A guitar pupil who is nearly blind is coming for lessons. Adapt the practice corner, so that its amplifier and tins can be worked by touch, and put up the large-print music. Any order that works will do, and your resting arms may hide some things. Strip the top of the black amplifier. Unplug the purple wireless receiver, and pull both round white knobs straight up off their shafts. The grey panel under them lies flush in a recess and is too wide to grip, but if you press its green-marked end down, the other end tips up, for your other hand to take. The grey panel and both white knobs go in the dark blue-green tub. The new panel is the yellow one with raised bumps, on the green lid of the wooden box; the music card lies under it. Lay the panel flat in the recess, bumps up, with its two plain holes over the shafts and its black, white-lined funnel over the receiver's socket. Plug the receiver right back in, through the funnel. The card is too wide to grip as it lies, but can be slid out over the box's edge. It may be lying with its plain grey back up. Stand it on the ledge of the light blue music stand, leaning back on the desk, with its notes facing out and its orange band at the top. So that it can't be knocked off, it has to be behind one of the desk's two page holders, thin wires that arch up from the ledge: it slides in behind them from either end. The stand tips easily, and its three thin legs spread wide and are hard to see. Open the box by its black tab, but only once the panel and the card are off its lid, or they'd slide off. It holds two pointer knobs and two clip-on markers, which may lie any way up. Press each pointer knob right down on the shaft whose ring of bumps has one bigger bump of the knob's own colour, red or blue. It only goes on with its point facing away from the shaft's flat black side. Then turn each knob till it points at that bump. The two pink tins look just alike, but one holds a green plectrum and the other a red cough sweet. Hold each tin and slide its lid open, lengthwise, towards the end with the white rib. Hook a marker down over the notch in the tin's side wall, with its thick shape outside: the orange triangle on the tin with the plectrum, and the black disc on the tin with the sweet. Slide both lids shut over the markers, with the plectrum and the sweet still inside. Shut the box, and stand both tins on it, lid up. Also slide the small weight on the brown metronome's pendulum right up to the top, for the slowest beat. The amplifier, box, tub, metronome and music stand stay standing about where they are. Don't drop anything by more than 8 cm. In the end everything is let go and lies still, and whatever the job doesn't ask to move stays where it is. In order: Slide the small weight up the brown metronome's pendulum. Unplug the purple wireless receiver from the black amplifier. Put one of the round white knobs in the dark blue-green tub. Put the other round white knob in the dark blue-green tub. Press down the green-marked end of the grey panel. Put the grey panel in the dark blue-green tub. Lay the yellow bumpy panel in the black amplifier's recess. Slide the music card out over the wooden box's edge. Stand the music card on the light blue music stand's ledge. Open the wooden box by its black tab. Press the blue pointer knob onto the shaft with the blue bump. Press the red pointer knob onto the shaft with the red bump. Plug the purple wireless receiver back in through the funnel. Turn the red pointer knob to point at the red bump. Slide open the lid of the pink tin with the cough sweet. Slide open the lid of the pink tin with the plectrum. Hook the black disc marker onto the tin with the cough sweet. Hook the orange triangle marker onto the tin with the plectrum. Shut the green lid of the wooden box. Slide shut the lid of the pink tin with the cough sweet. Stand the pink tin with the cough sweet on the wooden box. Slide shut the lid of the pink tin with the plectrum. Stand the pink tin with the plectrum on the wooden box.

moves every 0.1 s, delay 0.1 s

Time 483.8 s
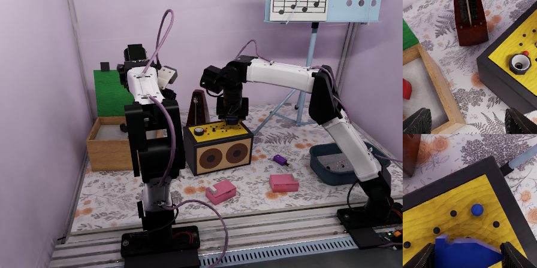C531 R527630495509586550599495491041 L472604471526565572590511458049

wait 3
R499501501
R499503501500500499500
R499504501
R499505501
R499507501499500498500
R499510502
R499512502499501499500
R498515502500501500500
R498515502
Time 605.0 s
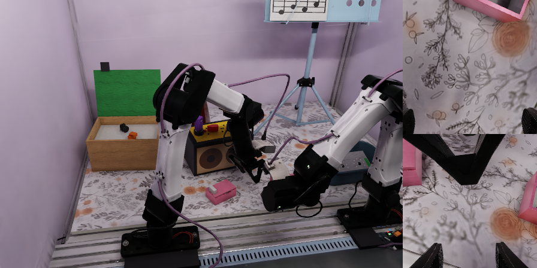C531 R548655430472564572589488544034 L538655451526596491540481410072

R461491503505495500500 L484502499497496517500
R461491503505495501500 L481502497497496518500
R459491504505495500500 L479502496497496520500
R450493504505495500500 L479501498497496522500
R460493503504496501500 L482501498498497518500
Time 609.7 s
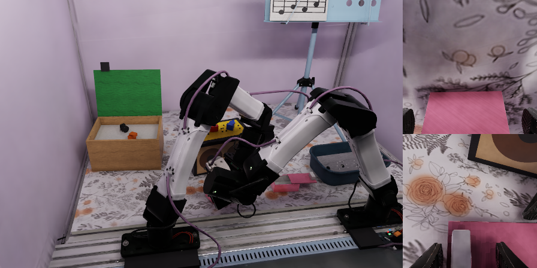C531 R510659439465557574583482552034 L524664448471594481554499416072

R497501497497498500500 L497505499
R498502498 L499502500
R499501499
hold
hold
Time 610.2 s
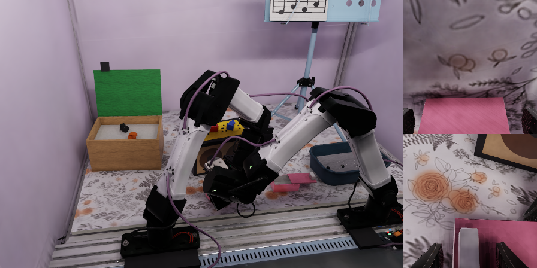C531 R509660438464560572582484554034 L523665447471594481554500416072

hold
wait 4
R500499500500500501474 L500499500500499499475
R501499500500500501474 L500499500500499499475
R501500499500500500485 L500499500500500499483
R503501499500500499493 L502499499500500499495
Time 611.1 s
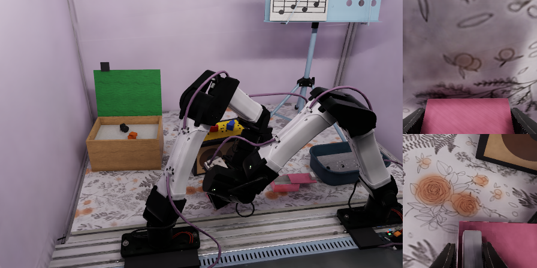C531 R508659438464559572583485554016 L522665448471594481555500416052

R503501499500500499493 L502499499500500499495
R503501499500500499493 L502499499500500499495
R502501498 L509499503500500499505
R501501496 L517499507
R501501496 L522499510
R500501496 L525499512
R499501494 L521500509
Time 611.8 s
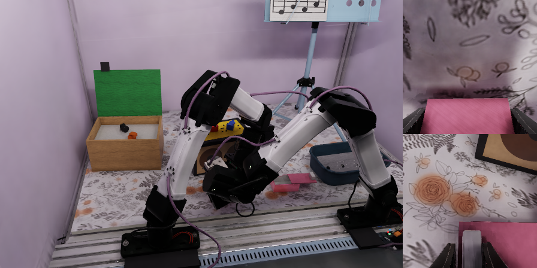C531 R509659439464559572583484554016 L526665450473595482555499416052

R498500494 L512501504
R497500494 L510502503499499503500
R496500493 L509502502499499503500
R495500492 L510502503499499503500
R495500492 L511502503499499503500
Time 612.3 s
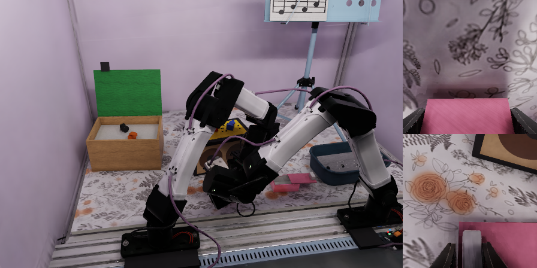C531 R509659439465560572583483554016 L530665452475595482554499416052

R495500492 L511503503499499503500
R496501492 L510503503499499503500
R496501493 L507504502499498503500
R496501493 L505504501499498503500
R496501493 L503504500499498503500
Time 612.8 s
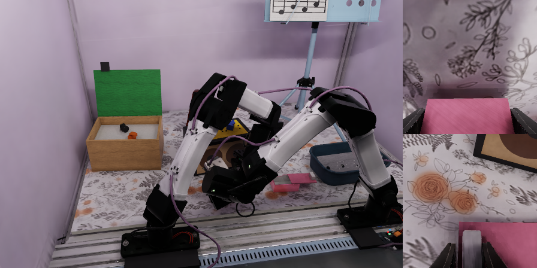C531 R509659438465560572583484553016 L533664453474595482554499416052

R497501494 L503504500499498503500
R499500496 L503504500
L502503500
L501503500
L500502500
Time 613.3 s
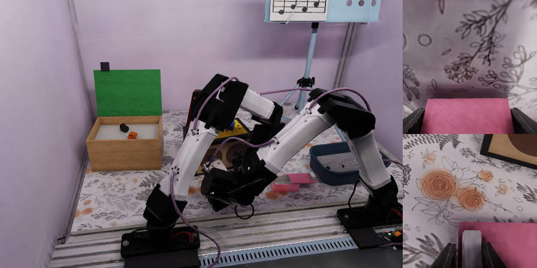C531 R508659436464560572583485554016 L534665453473594481555499416052

hold
hold
hold
hold
R501499502
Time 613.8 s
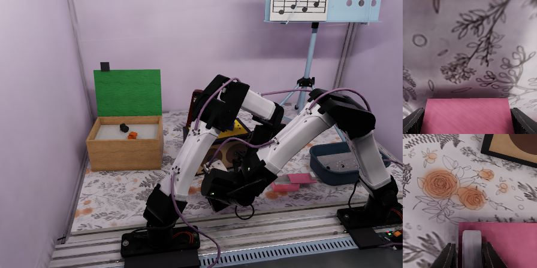C531 R508660436464560571583485554016 L534665453472594480555498416052

R501499502
R501499502 L500501501501500499520
R501499502 L500501501501500499520
R500499502 L501501501501501499516
R500499502
R500499502
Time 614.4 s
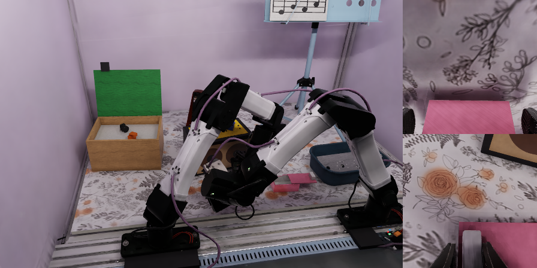C531 R508660436464560571583485554015 L534665453472594480557499418072

R500499502
R500499502
L498500499
L498500499
L498500498
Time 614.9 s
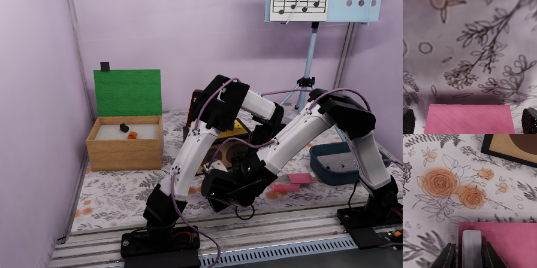C531 R508660436464560572582484554015 L534665453473594481556499417072

R500499501501501501519 L501486501
R500500501500501501519 L505472503
R500500501500501501515 L504458501501500499500
R499502499 L501448497502499498500
R499502499 L496452492
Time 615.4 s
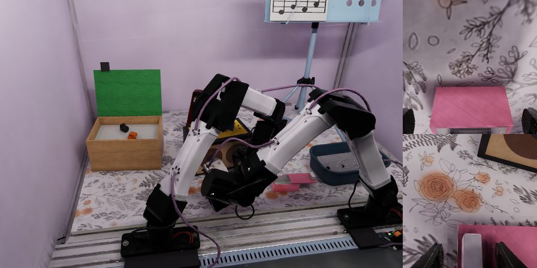C531 R508659437465558573583483553033 L535661454473595481555499417072

R499502499 L490449491503496497500
R499502499 L486448493505492495500
R499502499 L486455494505490495500
R502492492 L479461498506484496500
R506481485 L475469503505478496500
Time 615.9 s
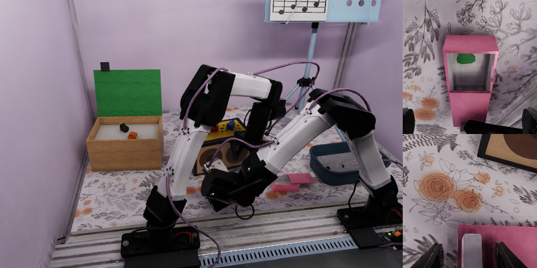C531 R508659437465558573583483553033 L533644453480597487557501418072

R519473485498503501500 L472475506505475496473
R529465487497505502500 L473474507505474495473
R529465494497506503500 L482478504504479495483
R538468503497509503500 L486481503504480495500
R547479508497511501500 L487484502503481495500
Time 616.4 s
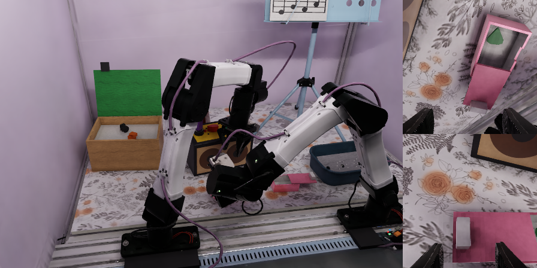C531 R513651432466560572585487551033 L523635457487599492575504434046

R555485511497513499500 L485485502503480495500
R557484512497513500500 L484483505503479494500
R556482513497514502500 L485482506504479493500
R557482515497514502500 L486483506504479493500
R544488512498511501500 L491488503502484495500
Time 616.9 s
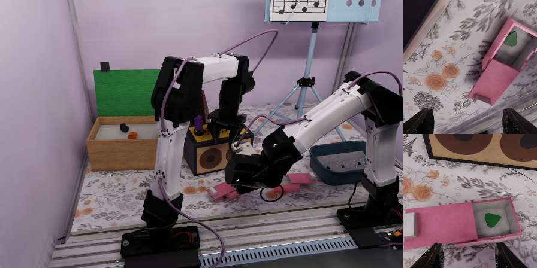C531 R528644435473563573591491541033 L516630459493600495587504451046

R544489513498512500500 L492489504502484495500
R547490514497512500500 L491489505502483494500
R555489516497514499500 L488486506503480493500
R546491513497511499500 L491487505503484494500
R546490512497511500500 L492487504503484494500
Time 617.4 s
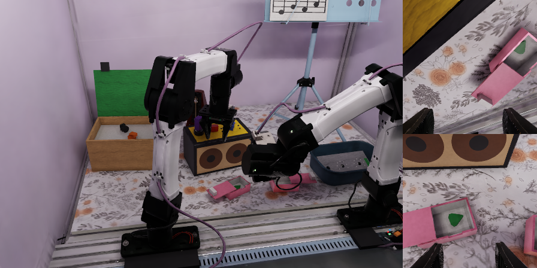C531 R541638439480564574596496529033 L511626461497600498595502468046

R548493512496512499500 L492489505503483494500
R556493514495514499500 L488488507503481494500
R546494510496511498500 L490489506502484494500
R547495509496511498500 L491489505502484494500
R549496509495511498500 L491489506502483494500
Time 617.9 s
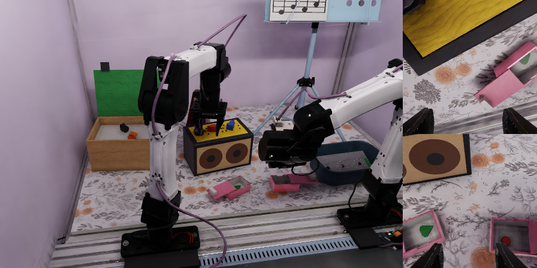C531 R553631444486565574599502517033 L505623463501600501599500484046

R557495512495513498500 L488487507503481493500
R547496509495511498500 L491488506503484494500
R547495508496511498500 L492487507504484494500
R548498508495511497500 L492487508504484494500
R553498509495512497500 L490487510504482493500
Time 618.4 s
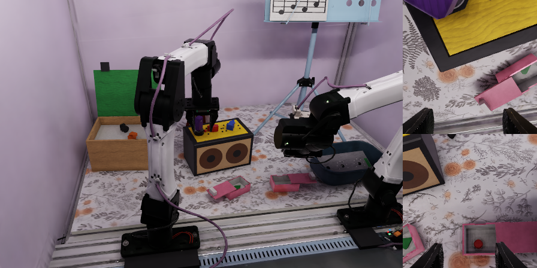C531 R566627447492567573600507505033 L500621465503600503600497500046

R547498507495510497500 L492487509504484494500
R542499505496509496500 L494487509504486494500
R537502503496508495500 L497487509504488494500
R535504503496507495500 L497487510504488494500
R533504502496506496500 L497486510505489494500
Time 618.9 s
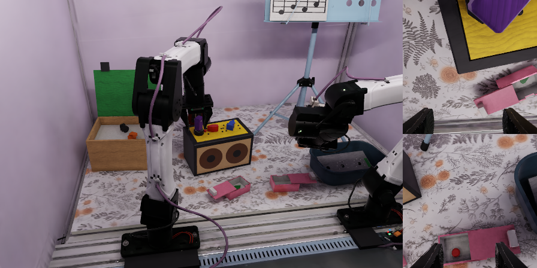C531 R577622451498569572599510493033 L496620466505600504599495515046

R530504502496506496500 L499486509505490494500
R526505501496505495500 L500486509505491494500
R523506500496504495500 L501486509505492495500
R522506499496504495500 L501486509505493495500
R521505499497504496500 L501486509506493495500
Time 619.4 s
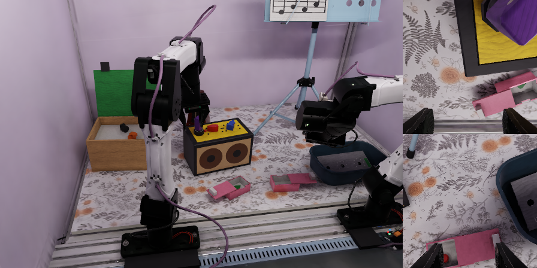C531 R583621453501570571599511488033 L493620467506600504597493523046

R521505500497504496500 L500486509505493495500
R518506499497503496500 L501487508505494495500
R515507499497502496500 L503487508505495495500
R513508498497501496500 L504488507505496496500
R512509497497501495500 L504488508505496496500
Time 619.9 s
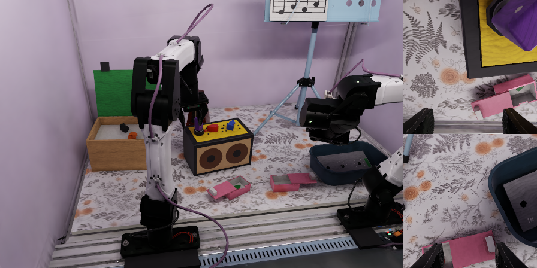C531 R586620453502571571598512485033 L492619467507600505596492526046

R512509497497501495500 L504488508505496496500
R511509497497501495500 L504489507505497496500
R510508498497501496500 L502493505503498497500
R507504498498501497500 L501497503
R504502499 L501500503
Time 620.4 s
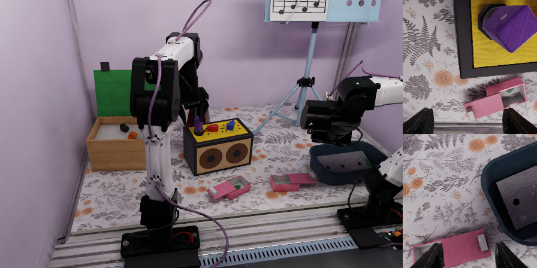C531 R588622453505572569598508484033 L493616469510599509595488528046

L501501502
L500502501
hold
L500502500
L500502500
L500502500
L500502500
L500502500
L500502500
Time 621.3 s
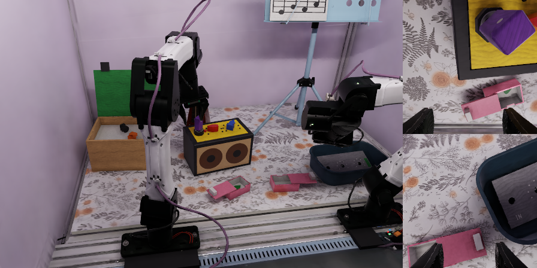C531 R589622453507572569598507484033 L493616469511599510595487529046

L500502500
hold
R513495504500503502500 L494500503500495500500
R527490508499507503500 L488497505501490499500
R540485511498510504500 L483495508501485497500
R533488507498507501500 L487495507502487498500
R532489505497505500500 L486494509502485497500
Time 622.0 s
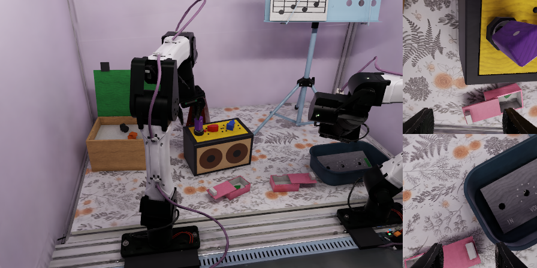C531 R597619456509573568595513473033 L490616471510599511592487536046

R532488506497505499500 L485494510502483496500
R529488507497505500500 L485494510502483495500
R530484507498505502500 L480494512502479495500
R530481508498503503500 L480495512501477494500
R520484506498501502500 L477495515501474494500
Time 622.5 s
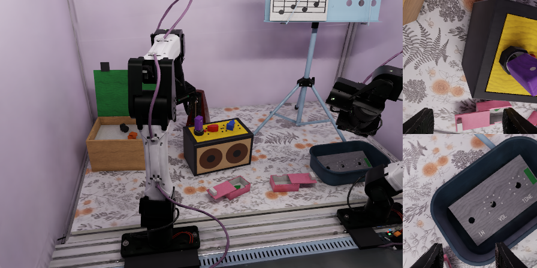C531 R612616458518575564591512460033 L483614474511598515583483554046

R506487505499497502500 L474496516501473493500
R491491503500491502500 L474497516501472493500
R489492504501493503500 L475498515500472493500
R490491504502495503500 L475499515500472493500
R491490504503496504500 L475499516500472493500
